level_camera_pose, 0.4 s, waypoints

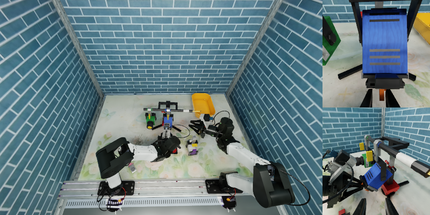R 185 667 423, -90 11 43, 43 0 90, 27. L 42 777 428, 7 40 91, 100 -3 -7, 20. Camera 877, 1 77 64, 100 -1 0
R546667356410511543543500590027 L510694357507540591600497493020

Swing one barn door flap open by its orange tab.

L511694357508539591600495493019
